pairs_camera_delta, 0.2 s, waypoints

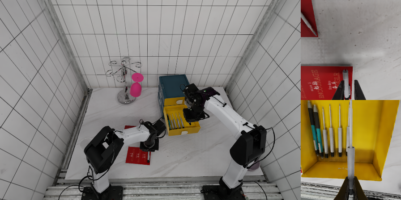R 219 116 843, -5 56 83, 99 -9 13, 9. L -2 293 893, 4 61 79, 100 2 -7, 14. Camera 906, 1 -64 -77

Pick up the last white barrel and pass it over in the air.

R: position x=+5 y=-5 z=+9 rotation rx=+0.9 ry=+2.4 rz=-0.1 grip=-9 | L: position x=-3 y=+3 z=-1 rotation rx=-0.7 ry=-0.8 rz=+0.6 grip=+1
